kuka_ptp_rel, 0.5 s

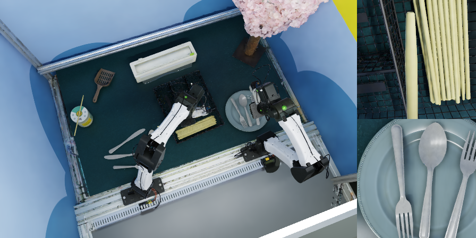R joints 7 47 58 -78 3 7, 164 -293 189, 39 0 -92, 0 -100 0, 22. L joints -52 111 99 -75 -2 42, 235 11 121, 4 -1 -100, -100 9 -4, 4. Camera -124 168 1364, 28 -10 -95, -33 -94 0

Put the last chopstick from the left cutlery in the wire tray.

R: GRIP(23.1)
L: PTP_REL {A1 -5.70, A2 14.64, A3 12.12, A4 2.46, A5 -0.06, A6 -8.91}
L: GRIP(0.0)
